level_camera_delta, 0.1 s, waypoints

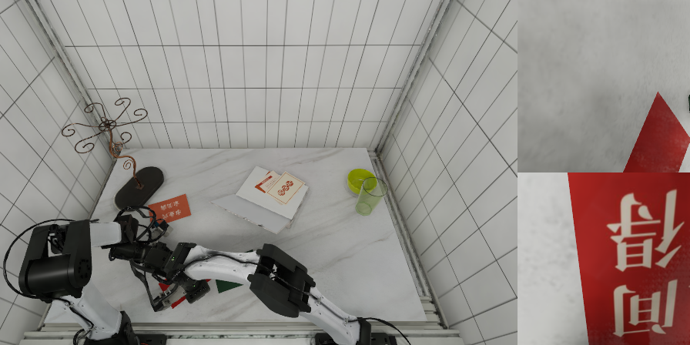R -195 861 273, -5 99 10, -59 -11 80, 30. L -268 862 352, 77 63 3, 63 -77 -9, 8. Camera 876, 0 76 65, 100 0 0

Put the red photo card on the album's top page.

R504511496498501500501 L496517500502502508501
